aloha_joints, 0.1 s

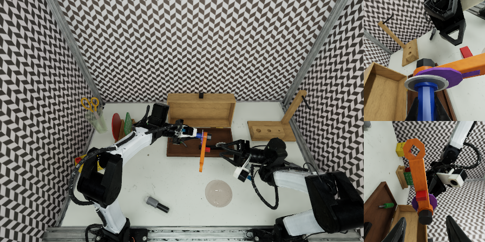R joints 10 84 25 62 -70 -84, 273 -97 209, 18 98 1, 7 -2 100, 52. L joints -22 101 72 -14 56 70, 353 10 204, 6 -92 -38, -85 15 -50, 19. Camera -119 57 879, 63 1 -77, 0 -100 -2
[-0.389, 1.757, 1.265, -0.239, 0.982, 1.225, 0.20, 0.167, 1.466, 0.436, 1.081, -1.220, -1.467, 0.54]

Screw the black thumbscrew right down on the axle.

[-0.389, 1.757, 1.265, -0.238, 0.982, 1.225, 0.00, 0.184, 1.475, 0.424, 1.087, -1.202, -1.552, 0.55]
